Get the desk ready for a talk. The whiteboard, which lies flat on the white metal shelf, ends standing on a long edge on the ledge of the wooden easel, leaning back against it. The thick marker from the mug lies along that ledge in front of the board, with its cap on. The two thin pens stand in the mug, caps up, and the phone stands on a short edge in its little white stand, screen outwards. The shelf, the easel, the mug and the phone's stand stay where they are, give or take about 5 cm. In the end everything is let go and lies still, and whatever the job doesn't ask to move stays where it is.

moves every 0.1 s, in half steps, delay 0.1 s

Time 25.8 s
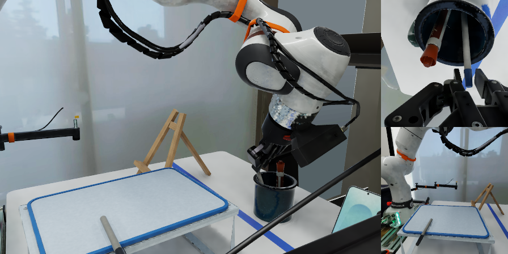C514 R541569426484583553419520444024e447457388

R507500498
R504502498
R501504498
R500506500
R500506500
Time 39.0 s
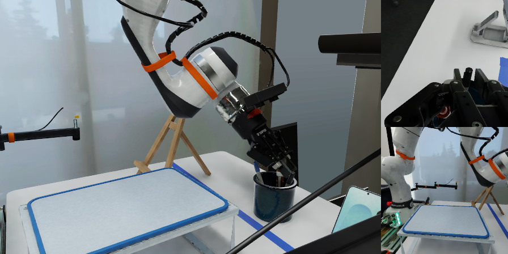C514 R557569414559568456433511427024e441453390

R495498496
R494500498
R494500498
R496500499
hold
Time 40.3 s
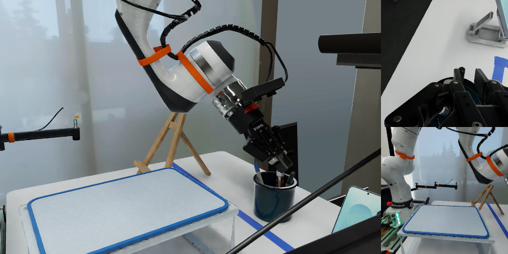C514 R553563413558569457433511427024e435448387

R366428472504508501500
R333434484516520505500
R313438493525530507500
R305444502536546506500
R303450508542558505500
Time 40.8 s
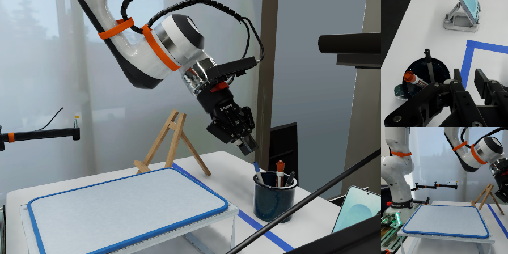C514 R527553413550578461424517437024e417437379

R303460511544570500509
R305468512542578495509
R309480508537584483511
R310488503530590475500
R317500491520590459509
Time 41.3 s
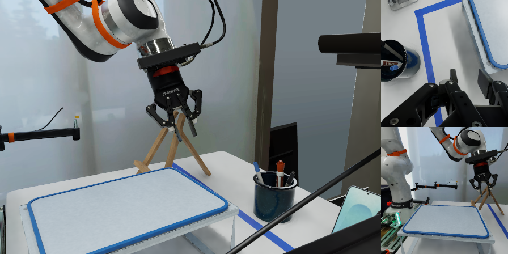C514 R491549418534588466406530485037e395432370

R323508481510590449505
R334520467497586433509
R345530457487584423500
R365540438479576411507
R384550424473568403500
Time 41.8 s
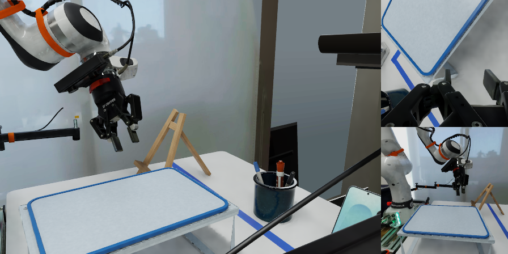C514 R458555413540575447426561530047e385432369

R419558399468554402500
R448566383467544404500e654524647
R490568376473532425500e654526627
R522566377481524444500e647528601
R540542406489514468500
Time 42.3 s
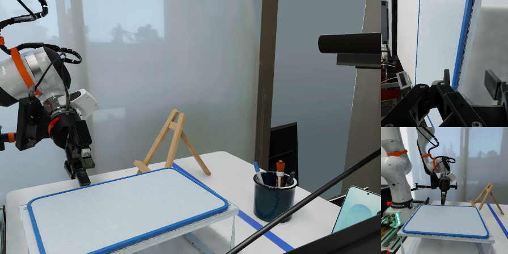C514 R448564392551543425470590531049e392433380

R547516435494508482500
R540498473499504489500
R530490498500500490500
R522490510502498491500
R520490514502496491500
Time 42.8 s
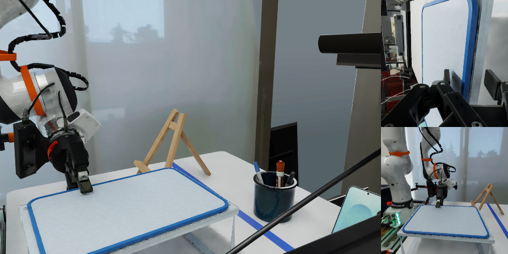C514 R451568380549536420478593528049e403435385

R520490514502496491500
R520490514502496491500
R517492511501498493500
R511492509
R507494508
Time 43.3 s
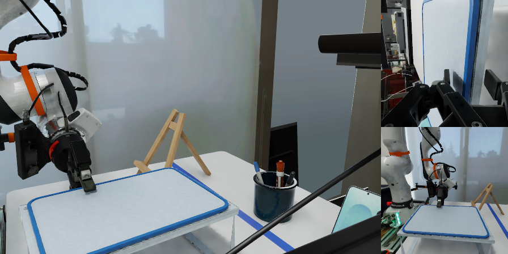C514 R453568381551535421481594529049e403435385

R503496505
R502500504
hold
hold
R497504500
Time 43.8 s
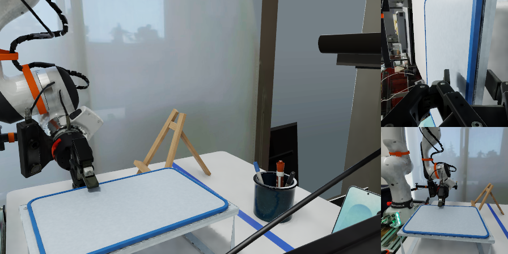C514 R454567381551534421482594529049e403435385

R497504500
R497504500
R498504499
hold
hold
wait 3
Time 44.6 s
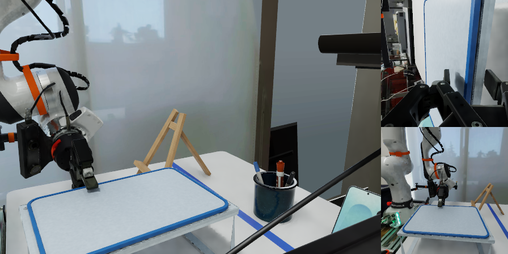C514 R453567381551534421481594528049e404435386

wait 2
R503510503
R506520505
R501524508498500499500
R492524509
R478520518
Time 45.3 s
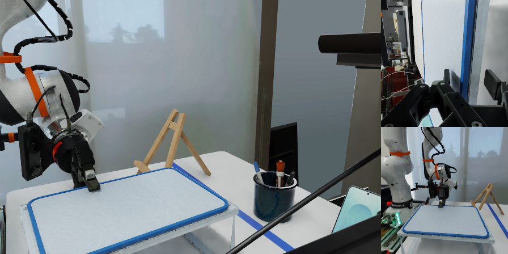C514 R454569382552534421482594528049e407436388

R469514526497504500500
R461512538
R454512548
R453512549
R454512548
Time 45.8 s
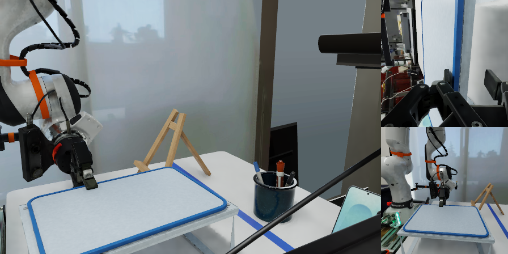C514 R452569386552531420484595527049e411438391

R461510535
R468510523
R474490510503502505490
R478470502505500507490
R482470509496498499484
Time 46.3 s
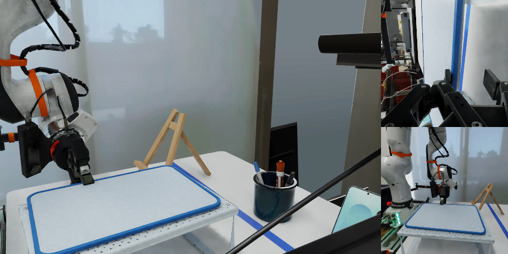C514 R449568390552530420484595526038e412439394

R489476514486496492492
R492476509477498487485
R490482510474500484492
R491496511480500489494
R494504508487500494500
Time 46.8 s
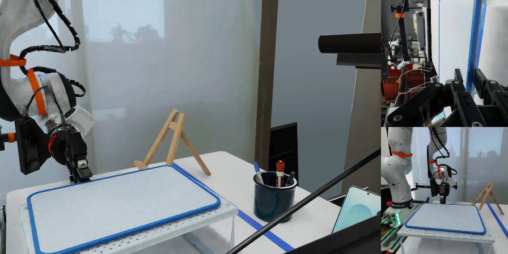C514 R448563392554518418491598516022e413441397

R503506493496498502500
R514504480502498504500
R516498474505498504500
R517498470505498504500
R512498476505498504500
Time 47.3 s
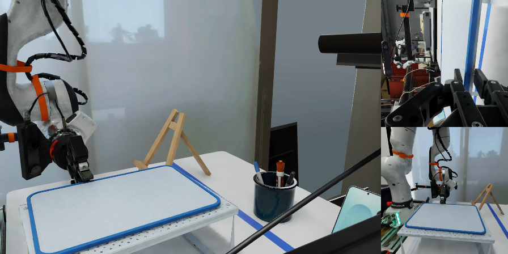C514 R449564390554516417491599514022e417444400

R507496482503498505500
R498496490502498504477
R491496495502500504477
R491496495502500504480
R491496495502500504490
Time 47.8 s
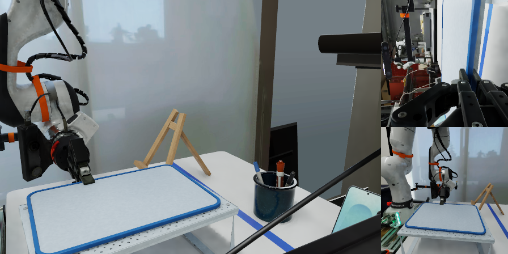C514 R450564389554516417492599514009e417443399

R491496495502500504491
R491496495502500504491
R491496495
R493496497
R494498498
hold
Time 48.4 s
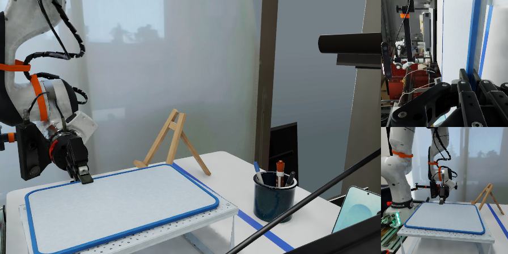C514 R449563389554517417491599514009e415442398

hold
hold
R500504500
R500504500
R500504500
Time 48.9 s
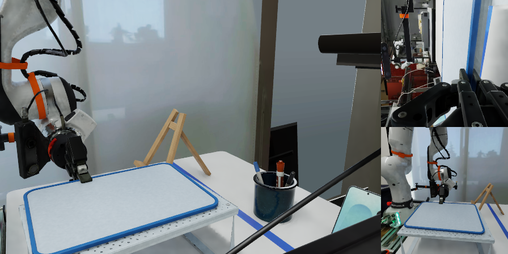C514 R449563388553518417490598514009e412440396

R500504500
R500504500
R500504500
R500504500
R500504500
R500504500
R500504500
R500504500
R500504500
R500504500
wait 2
R497484497
R495466496
R495440496
R495416496
R497392507504500498491
R498374519505500494491
R493358538518508491491
R487348554527516489491
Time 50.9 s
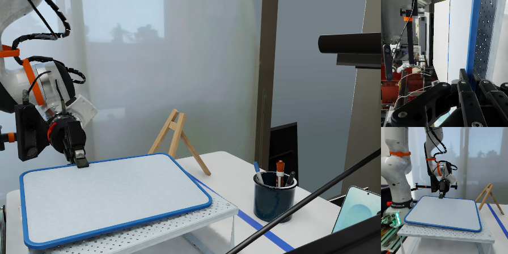C514 R447554391550522416487598517008e403436389

R481336572541530484491
R476330584551538482491
R471332587558550480491
R469338586559556481491
R472352585555562486491
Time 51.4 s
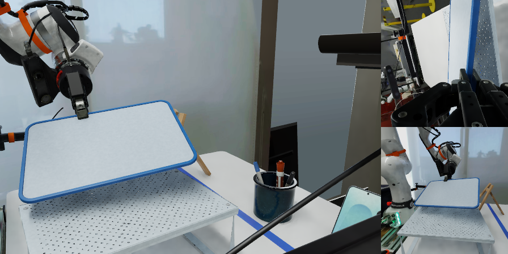C514 R443532408535546418500587549008e385432374

R475364588551568487491
R479376593544572490491
R482384599542576493491
R490394608538578497491
R498402614534580502491
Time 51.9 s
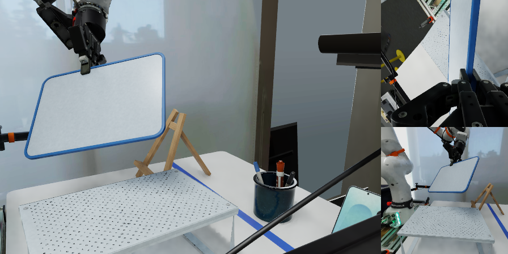C514 R441512426507574433529563572008e383432372

R513418624531582507491
R527432632528582510491
R548460639524580514491
R563482638522578518491
R578514630515568520491
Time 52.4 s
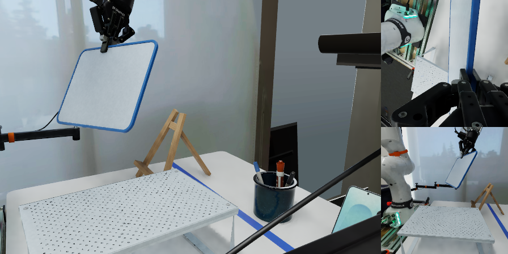C514 R449502453475589463565544562008e401434380

R590538624512560520491
R599564603504540514491
R603580588498524506491
R594588571495512503491
R589588559493504502491
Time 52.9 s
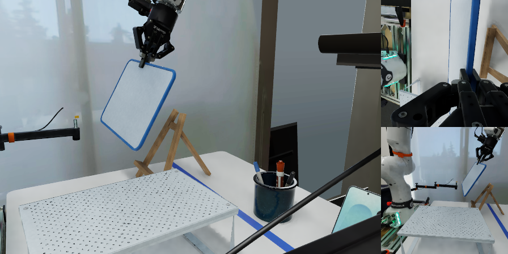C514 R468515469462590478575544549008e423442390

R560570541493502502491
R537552527493504502491e543548542
R513520516494502501491
R497494510
R487476507
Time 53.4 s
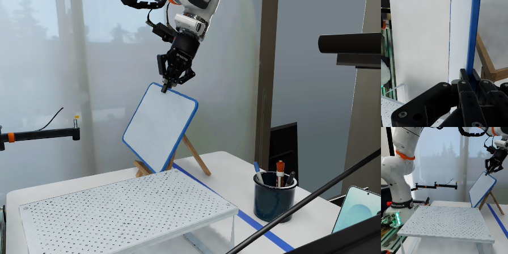C514 R481531474459589479576546546008e435452397

R482472506
R482474503
R484478497494500501491
R486484492494500501491
R493490489
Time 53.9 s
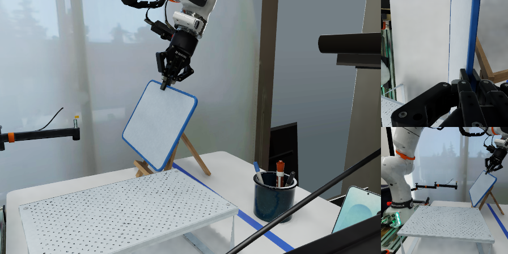C514 R479529476460589478576545547008e435452398

R498496490
R499498492
R499500494
hold
hold
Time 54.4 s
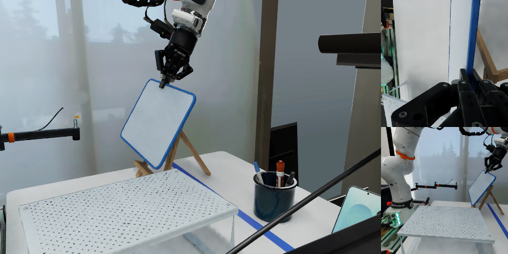C514 R479528475460589477576546546008e434452398

hold
R504512498501500493491
R510522498501498486491
R515532504505500481491
R517540511508500478491
R516540513509500479491
R516540513508500481491
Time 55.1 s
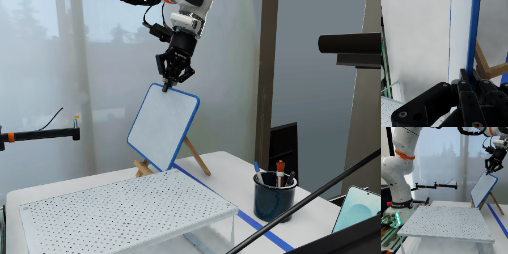C514 R481531476467592478579540547008e433451397

R517534517506500487491
R522530523503500493491
R522526523504500495491
R521528525
R515532523
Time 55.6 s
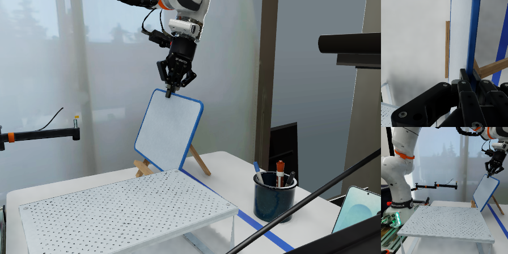C514 R484536477472594479581535547008e432450397

R509536520
R505536519505500504491
R501534518503500505491
R499532517502500507491
R501528518502500507491
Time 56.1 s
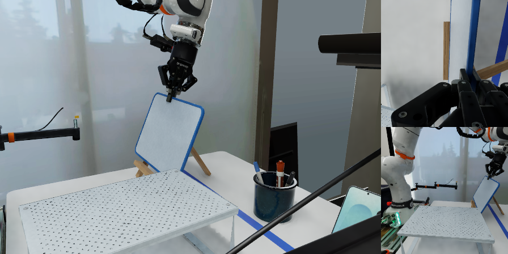C514 R484539477471593478581536547008e433451398

R501522518503500505491
R502516520
R502512517
R502510514
R502508514
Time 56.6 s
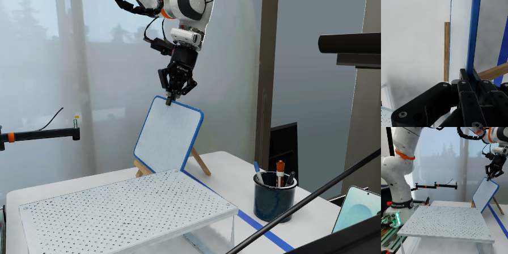C514 R484541477470593478580537547008e434452398

R502510514
R502510514
R502510514
R502510514
R502508514
R503508515
R502506514
R502506510
R502504507
hold
